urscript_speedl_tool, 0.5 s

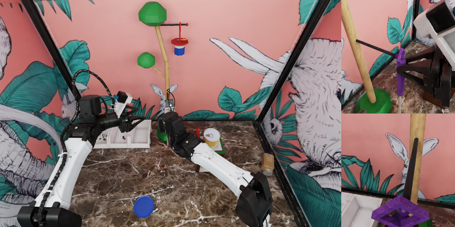R -22 559 546, -18 25 95, 98 2 18, 18. L -137 493 484, 82 26 51, 53 1 -85, 58. Camera 882, -1 71 70, 100 1 0

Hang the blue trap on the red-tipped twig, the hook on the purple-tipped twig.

speedl(in_tool([0.006, 0.004, 0.018, 0.00, 0.00, 0.01]), a=5) # right
rq_move(255) # right
speedl(in_tool([0.000, 0.000, 0.000, 0.00, 0.00, 0.00]), a=5) # left
rq_move(92) # left
